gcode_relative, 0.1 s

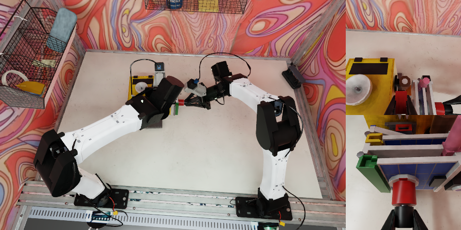R 391 -7 98, -9 84 -54, 100 8 -3, 20. L 377 101 224, 86 9 -50, 10 -99 -1, 11. Camera -87 24 853, 48 3 -88, 6 -100 0

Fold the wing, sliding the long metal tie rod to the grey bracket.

T1 G91 G1 X-1.5 Y2.5 Z0.2 A0.1 B-0.2 C0.4 S14.2
T2 G91 G1 X0.0 Y0.0 Z0.0 A0.0 B0.0 C0.0 S0.0
